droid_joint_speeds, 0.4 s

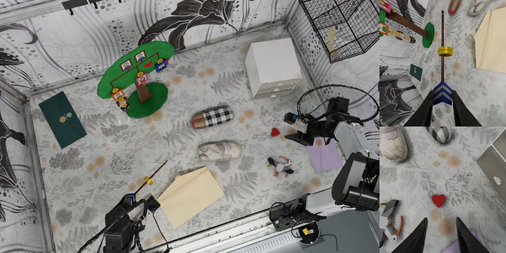R joints -34 96 54 -46 -35 -87, 285 -379 54, 36 46 -81, 80 -60 1, 52. L joints -24 38 43 -51 -4 50, 205 232 190, 67 -19 -71, -72 -38 -58, 31. Camera 116 69 1112, 27 -9 -96, -31 -95 0

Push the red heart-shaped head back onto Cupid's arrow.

[0.00, 0.02, 0.01, -0.01, -0.01, -0.01, 0.43, 0.00, 0.00, 0.00, 0.00, 0.00, 0.00, 1.00]
